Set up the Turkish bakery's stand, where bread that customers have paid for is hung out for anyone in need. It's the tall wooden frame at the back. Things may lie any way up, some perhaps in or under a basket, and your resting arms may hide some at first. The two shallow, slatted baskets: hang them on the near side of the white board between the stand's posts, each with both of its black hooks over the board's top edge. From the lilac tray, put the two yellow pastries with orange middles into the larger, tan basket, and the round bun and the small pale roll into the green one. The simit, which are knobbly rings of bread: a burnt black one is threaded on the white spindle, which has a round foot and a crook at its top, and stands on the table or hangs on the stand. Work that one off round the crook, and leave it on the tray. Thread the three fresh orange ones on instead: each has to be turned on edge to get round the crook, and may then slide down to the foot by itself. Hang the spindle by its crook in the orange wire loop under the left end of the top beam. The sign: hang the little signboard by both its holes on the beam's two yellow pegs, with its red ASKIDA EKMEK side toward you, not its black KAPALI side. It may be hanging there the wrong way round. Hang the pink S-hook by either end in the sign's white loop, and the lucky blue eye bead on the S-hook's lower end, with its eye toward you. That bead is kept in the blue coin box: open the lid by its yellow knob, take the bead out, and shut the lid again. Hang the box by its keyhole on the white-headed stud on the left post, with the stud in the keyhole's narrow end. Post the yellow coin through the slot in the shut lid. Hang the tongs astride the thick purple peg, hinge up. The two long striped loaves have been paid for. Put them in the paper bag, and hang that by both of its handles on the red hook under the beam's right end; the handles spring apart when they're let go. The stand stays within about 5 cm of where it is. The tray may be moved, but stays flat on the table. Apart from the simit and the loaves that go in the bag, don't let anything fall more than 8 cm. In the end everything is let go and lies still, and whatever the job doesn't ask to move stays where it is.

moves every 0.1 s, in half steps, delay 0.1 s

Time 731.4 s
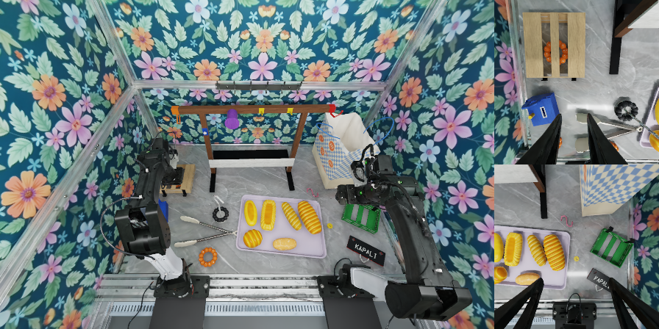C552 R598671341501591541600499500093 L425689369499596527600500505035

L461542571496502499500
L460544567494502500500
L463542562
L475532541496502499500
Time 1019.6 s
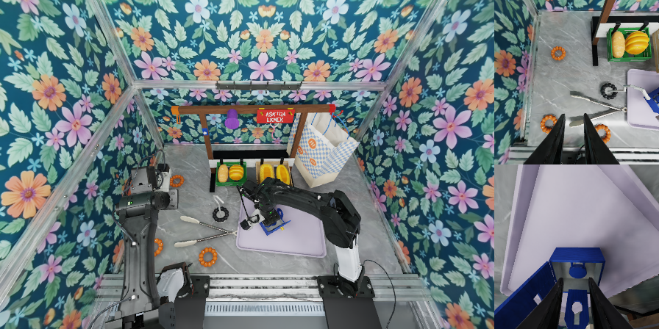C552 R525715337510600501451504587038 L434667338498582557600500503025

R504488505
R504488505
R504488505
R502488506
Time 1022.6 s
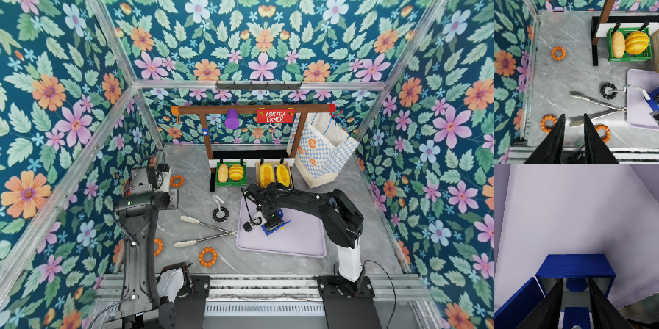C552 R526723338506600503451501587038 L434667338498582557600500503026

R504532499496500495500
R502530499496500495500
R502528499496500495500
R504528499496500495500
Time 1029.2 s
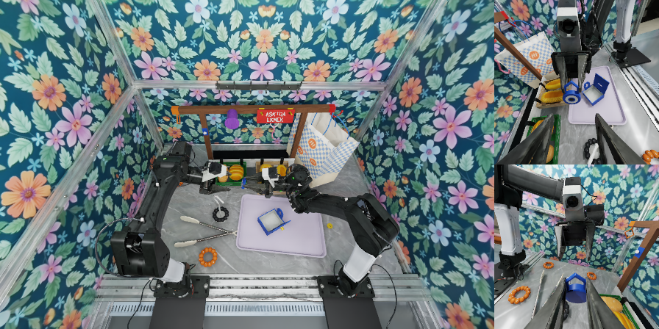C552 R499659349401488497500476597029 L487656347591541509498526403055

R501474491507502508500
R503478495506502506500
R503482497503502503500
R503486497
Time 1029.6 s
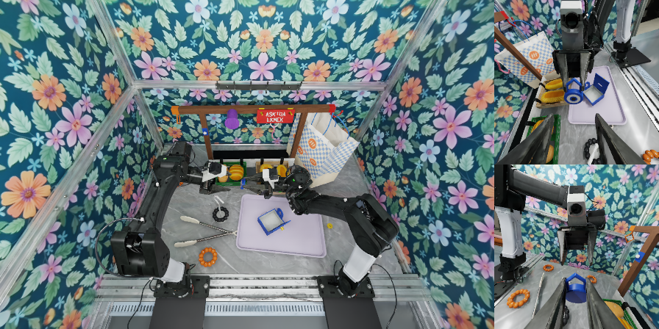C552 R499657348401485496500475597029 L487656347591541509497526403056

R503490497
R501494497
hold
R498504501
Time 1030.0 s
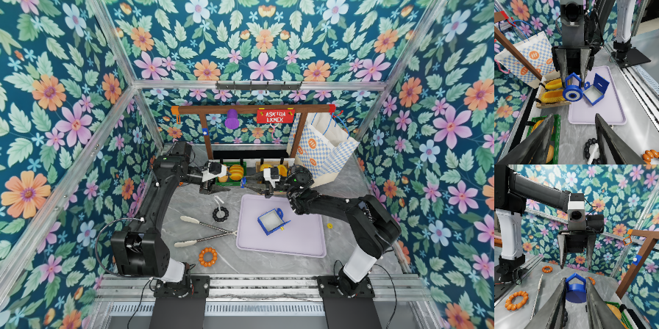C552 R499655348401484497501473596029 L487656347591541509497526403056

R499504503
R501504502
R501504502
R501504502
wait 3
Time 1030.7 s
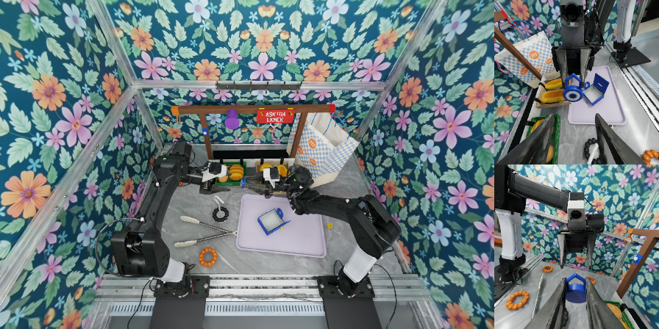C552 R499656348401485497501474597029 L487656347591541509498525403056

hold
hold
L510502512507500502500
L519504521515500502500
L528508523515502502500
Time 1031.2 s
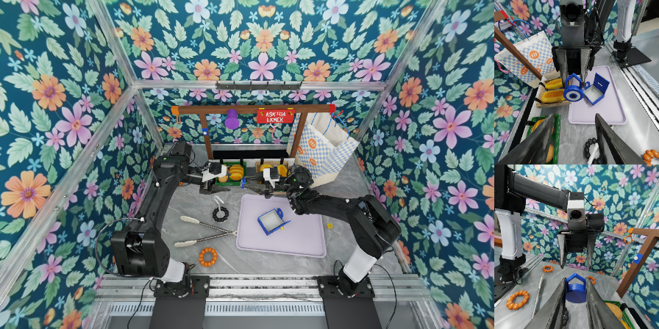C552 R499656348401485497501474597029 L487657348591542509498526404056

L533506519515502502500
L534502514513502500500
L533502513510502499500
L528498510506500500500
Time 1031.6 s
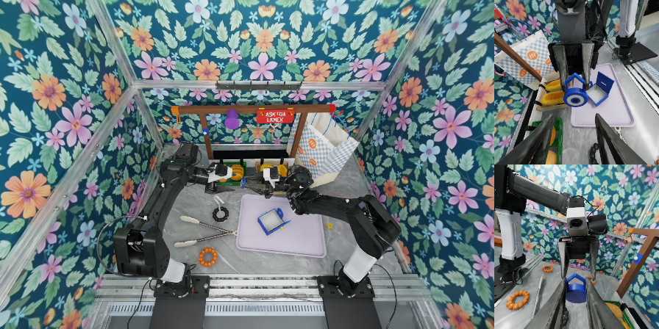C552 R499656348401485497501474597029 L491660350590542508495530405056

L523494507
L521494506
L520496504
L520494504
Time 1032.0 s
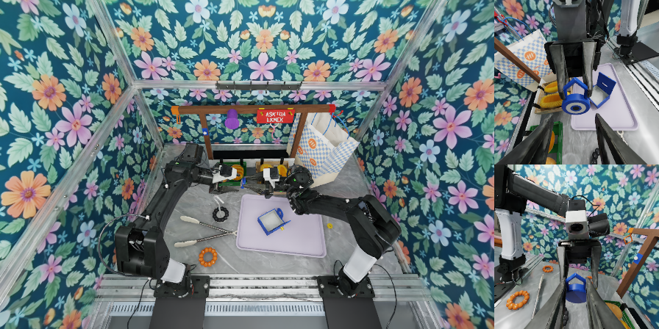C552 R499656348401485497501474597029 L495662350590542508494530405056

L520490504506498498500
L520490504506498498500
L519490500
L515488500
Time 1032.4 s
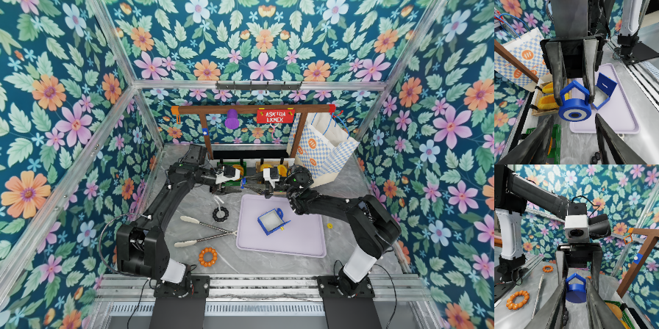C552 R499656348401485497501474597029 L497664350590543507494528404056

L510484499504498499500
L507480496503500497500
L505480496
L505480496506500498500
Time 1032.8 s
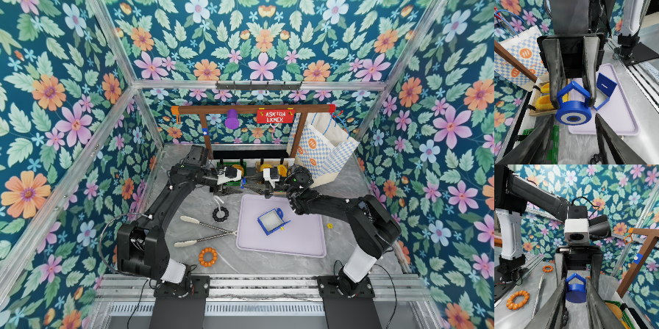C552 R499656348401485497501474597029 L498665350590543507495527404056

L505480496506500498495
L507480496506500498495
L505480496506500498492
L505480496506500498492
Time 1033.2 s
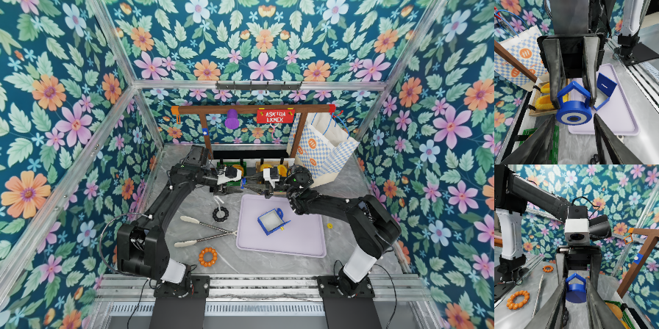C552 R499656348401485496500474597028 L498665350590543507495527404051

L505480496506500498492
L504482499506500498492
L503486501506500498492
L501492504504500499492
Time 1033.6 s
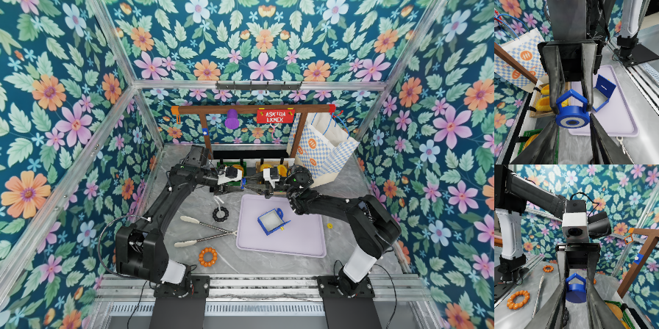C552 R499656347401485496500474597028 L498663349590542507495528404039

L501492504504500499492
L501494504502500499492
L501494502502500499495
L501494504504500499506
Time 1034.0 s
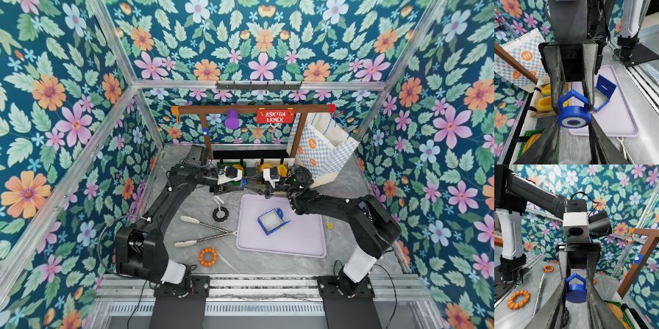C552 R499656347401485496500474597028 L498663349590542508495528404037

L501494502
L501494502
L501494502
L501494502
L501496502
L501496502
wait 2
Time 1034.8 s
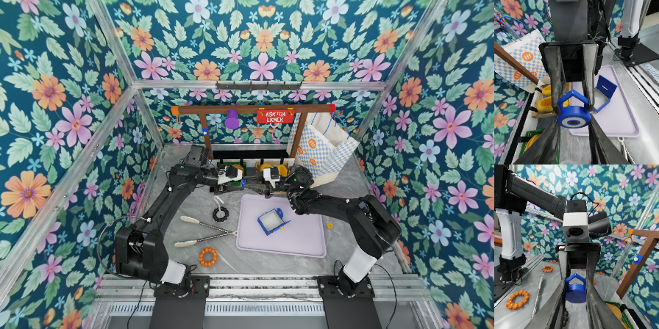C552 R499655347401485496500473596028 L499662349590542508495529404037

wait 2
R498504501
R498504501
R498504501
R498504501500500500514
R498504501500500500510
R498504501500500500506
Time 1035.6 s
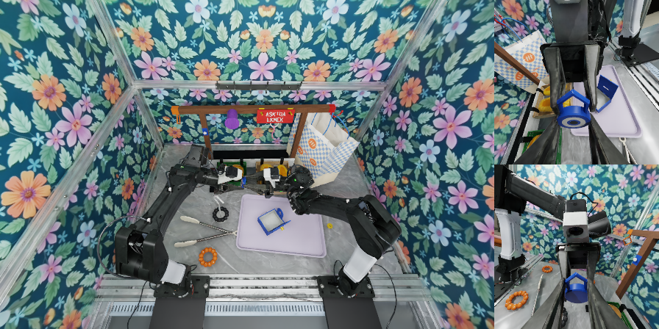C552 R499655348401484497501473596036 L499661350591541509495531405037

R498504501 L498510494492500500500
R500504500 L498512494492500500500
R498504501 L498512494492500500500
R524508503 L498510494492500500500
R545512505 L498510494492500500500
R557514501 L500510494492500500500
R549502497 L501508496
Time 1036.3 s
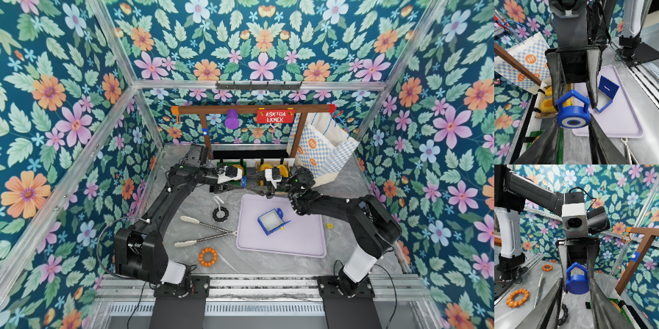C552 R502658349401485498502475597039 L499661350591541509495531405037

R540486487505494503500 L501508497
R536480482508494504500 L499508498
R538482482508494504500 L499506498
R536486487508496504500 L500506500
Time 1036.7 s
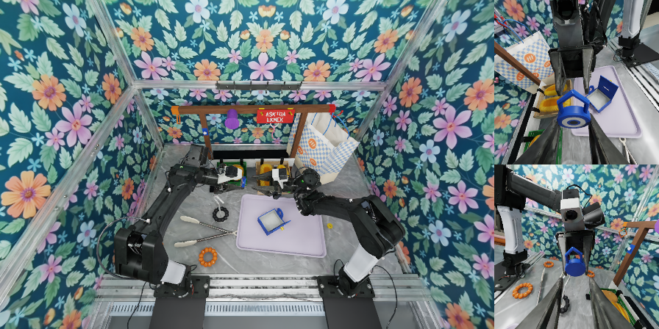C552 R508660350401486499502477597039 L499661350591542509496530405037

R531488486508494504500 L502506499
R527488485507494502500 L502504499
R527486485507494502500 L500504500
R527488485507496502500
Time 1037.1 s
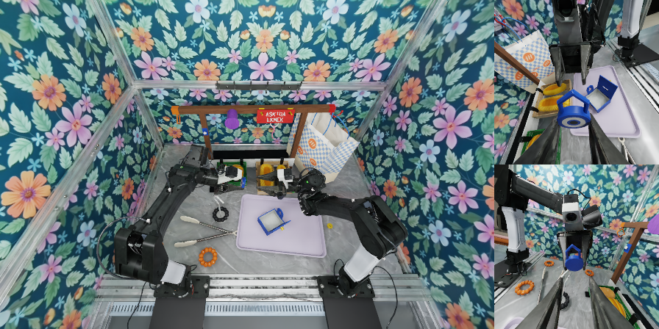C552 R512660350401486499502476597039 L499662349590542509496529404037

R523488486507496502500
R517488486507496502500
R511486488505496503500
R508488487505496503500
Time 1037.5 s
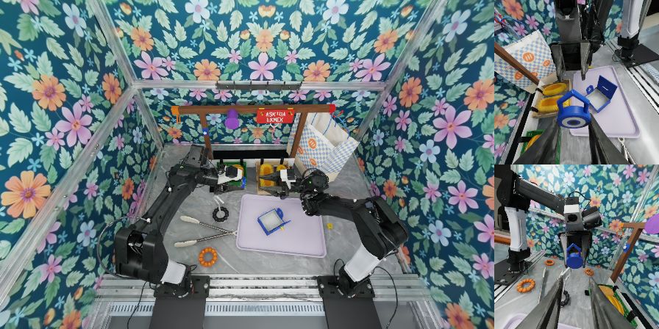C552 R514660350401485498502476597039 L499662349591542508495529404037

R509488489505496503500
R508490491
R506492494
R503496495
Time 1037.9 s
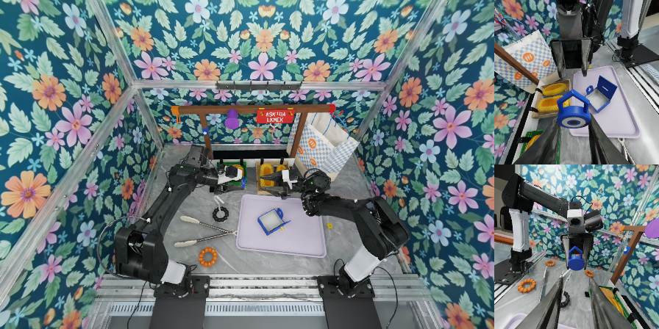C552 R515658349401484496501474597039 L499662349591542508495529404037

hold
hold
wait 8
R521506500492512494500 L512500517501486496500
R544508499482524489500 L522500535500470492500
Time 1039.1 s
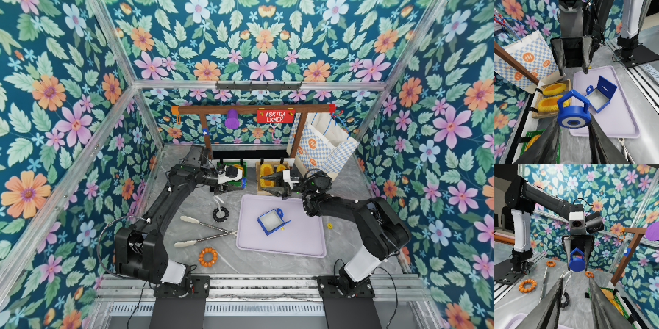C552 R515658348401484496500474596039 L499662350591541508496528404037

R563506499476534484500 L530496549501456489500
R566504504476540483500 L531474566509444489500
R566518511471542480500 L529460579514438485500
R565534513464542478500 L528456588514432483500
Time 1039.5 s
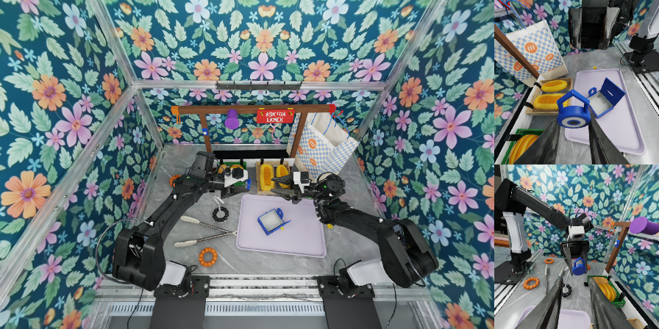C552 R525655345401490511513480597039 L504668352590540518510522403037

R566542515461542477500 L524456591513430481500
R565544513461542477500 L523454591515428481500
R566546511459542477500 L519452593514428479500
R569548507459542477500 L515456594514426479500
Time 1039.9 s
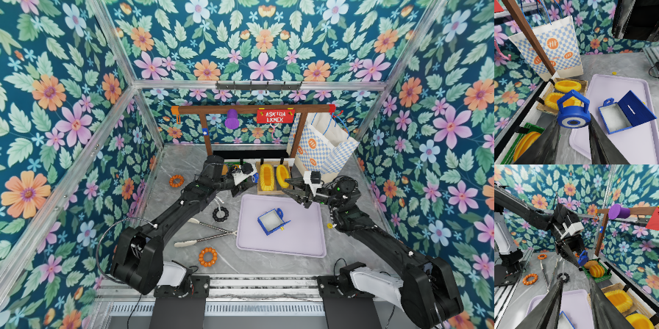C552 R536656344405500532532491594039 L510668360584537540535521409037

R571550507459540475500 L513460594512426477500
R573546504459540477500 L510462593512426477500
R572536502461540477500 L508458592511424476500
R571522499466538477500 L505448591513424475500
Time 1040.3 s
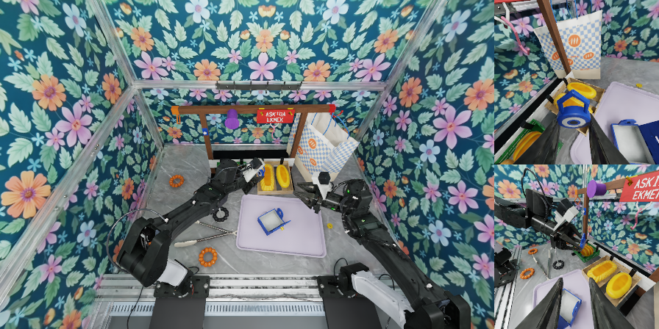C552 R548661344415516550552504586039 L516671368571535561558519421037

R572516496468538479500 L506434592516424472500
R572518494468536479500 L505420591522424470500
R573522492466536479500 L503420589522424470500
R573518492468536479500 L501424584520424471500
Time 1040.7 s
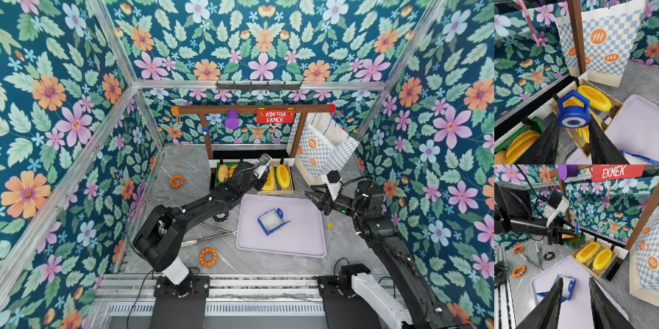C552 R559663344430532563569511571039 L522673377554534577578516439037

R574516489468536479500 L500428580518424469500
R574514487470536478500 L497430576518424469500
R573512485470536478500 L495436571516424470500
R573512485470534478500 L494446567512424473500
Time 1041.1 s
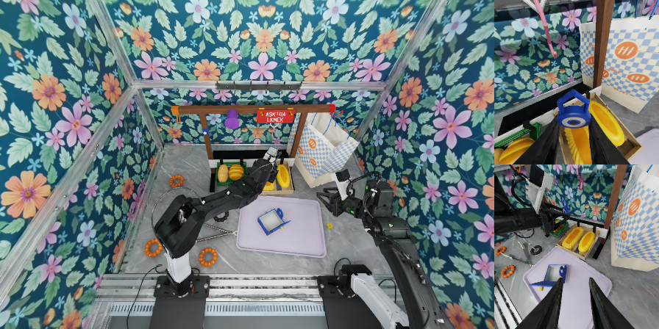C552 R571665342447548570583513554039 L527670387533528590592512463037

R575510487470534478500 L492456561511426474500
R575510487471534480500 L489462558509426476500
R574514487469534481500 L476468537509442482500
R573514485469534481500 L468470518508456487500
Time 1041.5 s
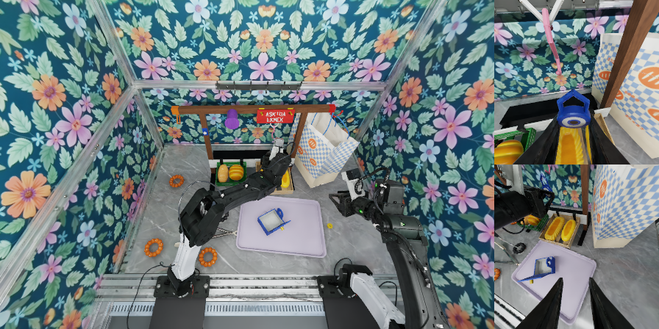C552 R583665340467562571593511534039 L533668397510524597599503489037

R569510487471532480500 L463472503508470491500
R563506488476528483500 L470464503510476493500
R553504490479524486500 L477462505510480493500
R536502493484516490500 L480462504510482493500
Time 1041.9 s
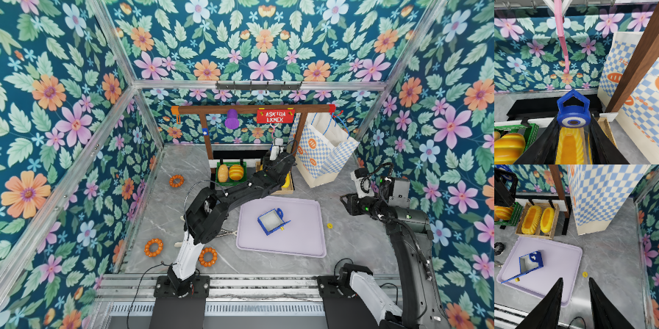C552 R593667338485573566599506516039 L530669398501525597600503498037

R528498495487512492500 L484466503510486493500
R524496497489510493500 L488482502507488496500
R525494499491510492500 L492490500504492499500
R523492501492510494500 L496492501
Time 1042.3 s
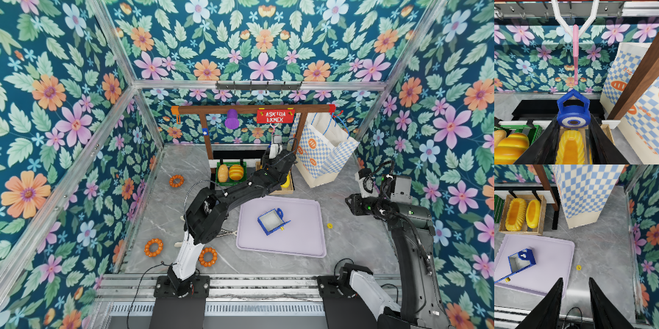C552 R598668336493578562600503508039 L529665398495522598600500505037

R521492502494510494500 L500496500
R521492502494510495500
R520492502492510496500
R513490502495506497500
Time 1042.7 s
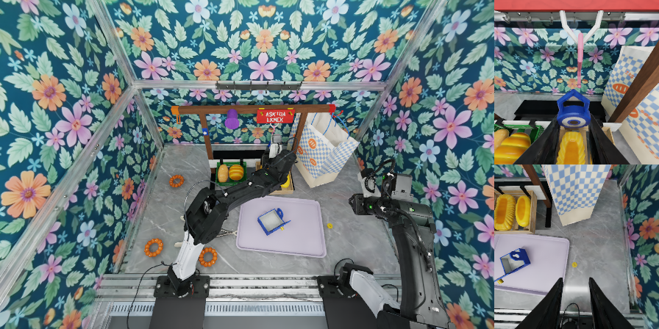C552 R601669336499581559600500502039 L528664398494520598600500507037

R508490506
R504492505 L503504501
R502492506 L503504501
R501490504
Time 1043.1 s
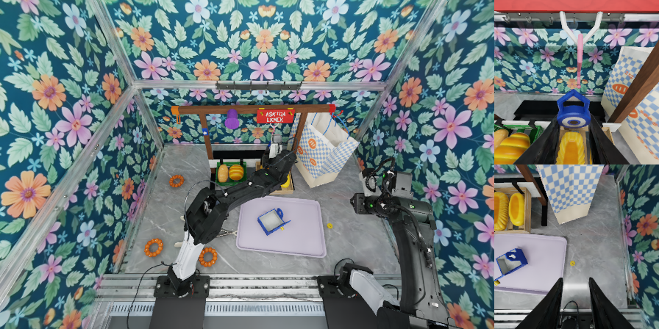C552 R603669336501582557600499500039 L528664398494520598600499507037

R501490504
R499492504
R499494504
hold
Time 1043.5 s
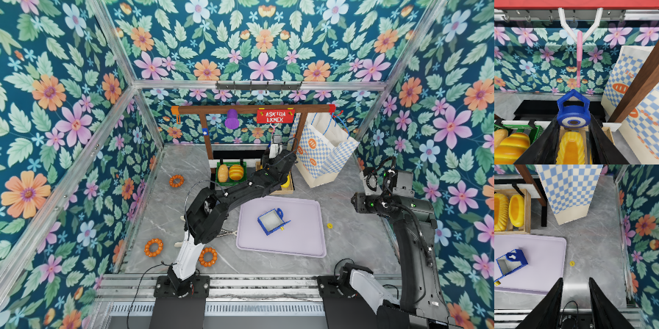C552 R603668336501582557600499500039 L528664398494520598600499507037

hold
hold
hold
L500500508
L498500515497502499500
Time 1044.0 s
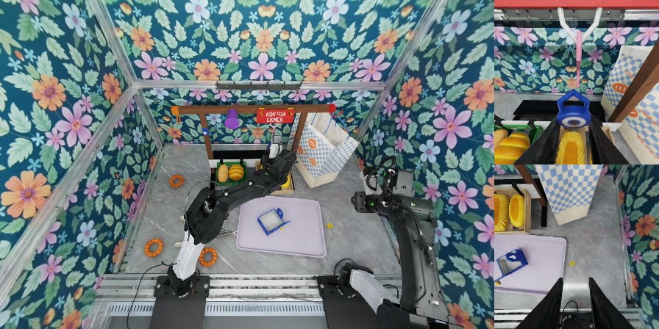C552 R603668337501583556600499500039 L528664398494520598600499506037

L498500520496502499500
L498500520
L494504521494500502500
L493510519492498502500
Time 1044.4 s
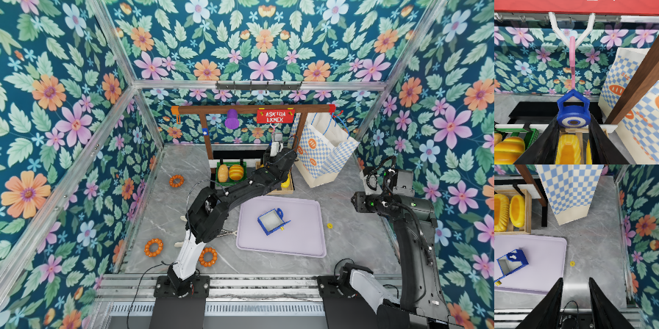C552 R603668337501583556600499500039 L530663400496521598600498504037

L493512517493498504500
L494512514493500504500
L492510513493500504500
L492508515494500502500
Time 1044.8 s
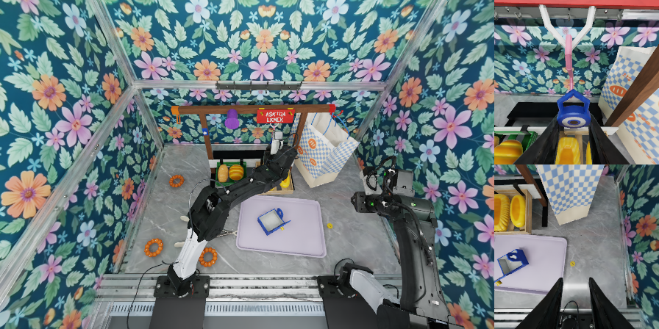C552 R603668337500582557600499500039 L530664402497522597600498504037

L491508511
L490508507
L491510511
L490512516
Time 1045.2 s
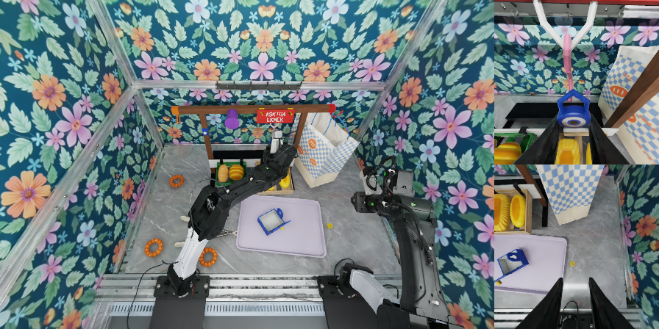C552 R603668337500582557600499500039 L530664403497523597600498503037

L490510516
L489510518
L491508518
L490506516
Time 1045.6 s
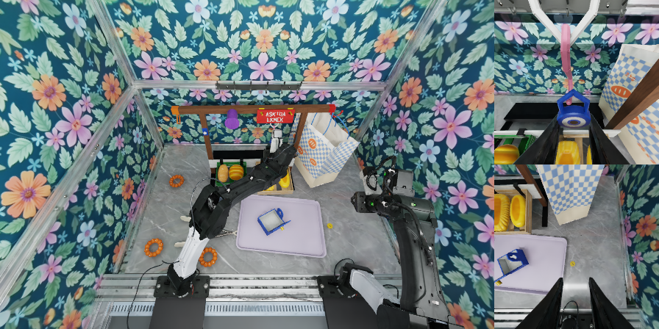C552 R603668337500582557600499500039 L530665405497524597600498503037

L491506511
L492504507
L491502505
L491502505
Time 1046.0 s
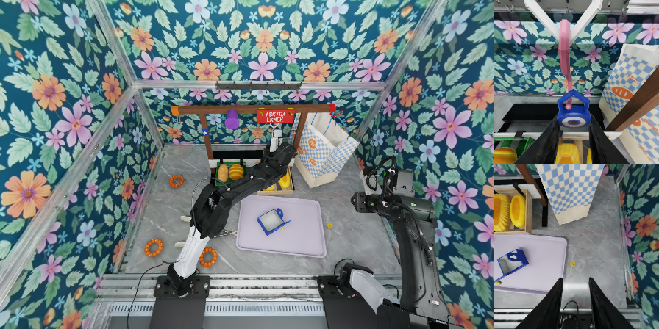C552 R603668337500582557600499500039 L530666406497524597600498503037

L490502503
L492502502
L494502502
hold
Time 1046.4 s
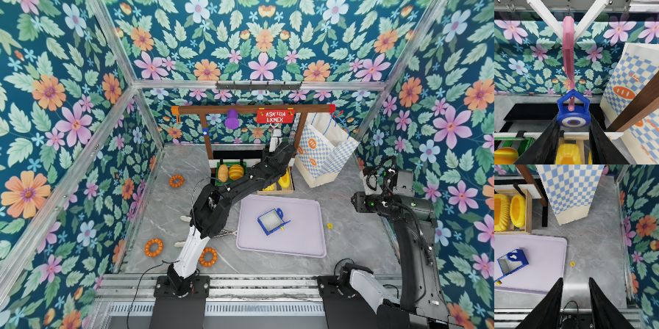C552 R603668337500582557600499500039 L529666407496524597600499504037

hold
hold
L499506504
L500510506
L499514509
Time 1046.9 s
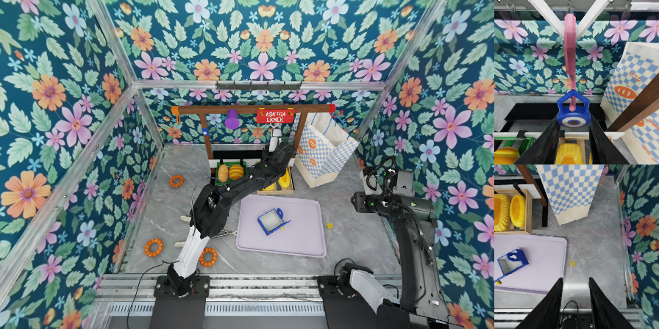C552 R603668337500582557600499500039 L529666407496525597600499504037

L501516510
L502516508
L504514505
L504514505
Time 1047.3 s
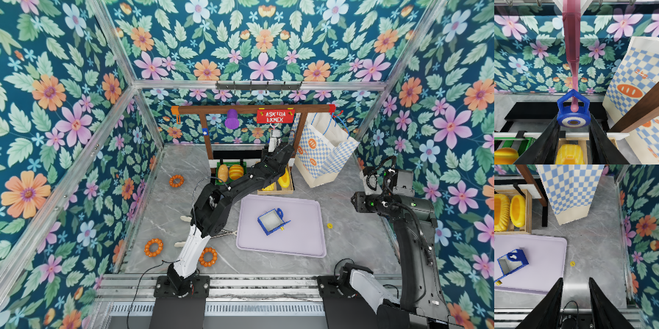C552 R603668337500582557600499500039 L529669408495526597600500505037

L503512503
L503514501
L503514501
L502516499
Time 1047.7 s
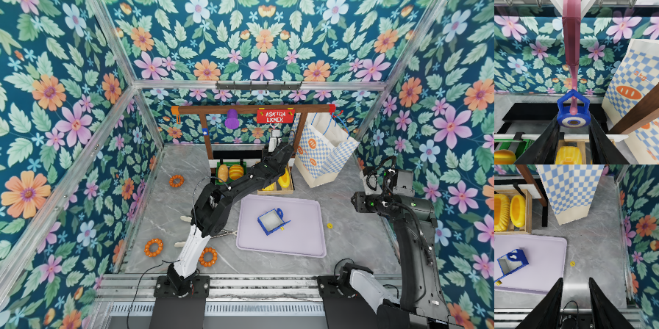C552 R603668337500583557600499500039 L529668408496525597600499505037

L502516499
L502516499
L502514499
L502510499
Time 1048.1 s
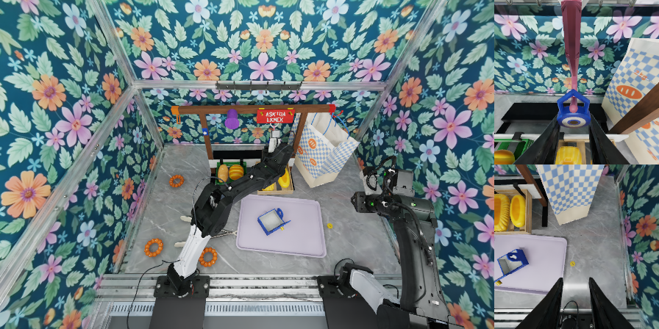C552 R603668337500582557600499500039 L529669408496525597600498505037

L502504499
hold
hold
L500502500499500503514
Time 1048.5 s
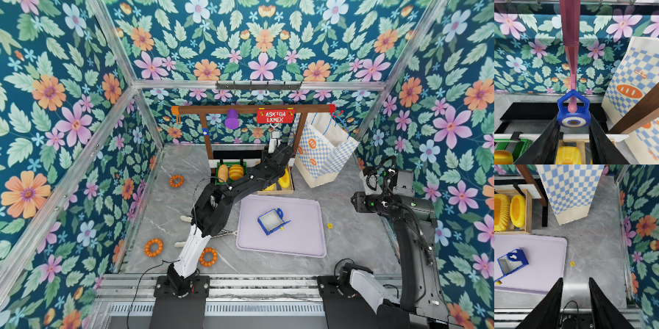C552 R603668337500582557600499500039 L529670408496524597600498504037

L500502500499500503511
L500502500499500503507
hold
hold
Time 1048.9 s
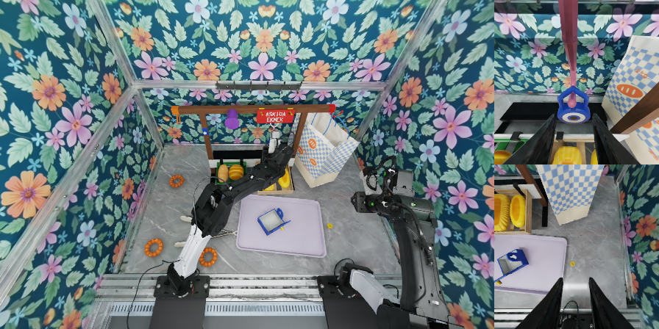C552 R603668337500582557600499500039 L529670408496524597600499504048

hold
L502496485
L504494472
L499488450501496502500
L492472429502494499500
